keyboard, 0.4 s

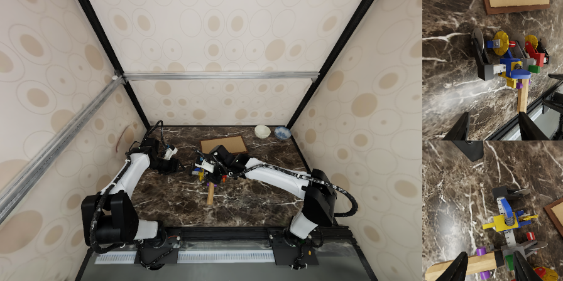R -19 651 312, -57 80 18, 30 0 95, 50. L -165 648 333, 58 80 16, 81 -57 -10, 56. Camera 799, 0 77 63, 100 0 0

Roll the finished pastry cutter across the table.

R> d3 f4 s27 i2 e12 j1 L> d37 f8 w14 k3 l4 x1
